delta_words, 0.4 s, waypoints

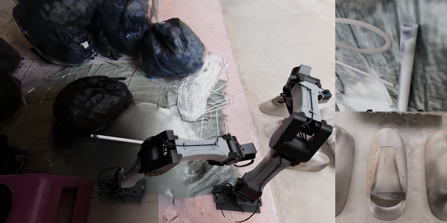R 590 664 412, 61 79 -4, -5 -2 -100, 94. L 203 767 269, -5 89 45, -13 44 -89, 40. Camera 844, 1 85 53, 100 -1 0

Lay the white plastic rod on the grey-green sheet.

R right 0 tipaway 0 open 1 L right 2 up 36 away 8 tipaway 2 ccw 1 tipright 6 open 1
